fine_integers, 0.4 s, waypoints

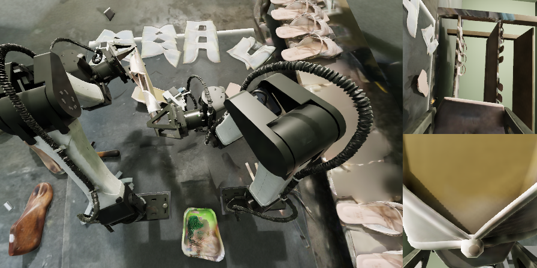R 220 104 299, -18 98 -3, 6 -2 -100, 93. L 489 172 293, 50 -86 2, 6 5 100, 76. Camera 59 -1 745, 29 -6 -95, -7 -100 4
22044,10405,29933,-15946,-1910,929,9310,48885,17193,29251,14940,4637,3556,7610

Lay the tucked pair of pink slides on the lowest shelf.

22810,10790,29254,-16019,-1355,584,8946,48885,17193,29265,14937,4652,3540,5167
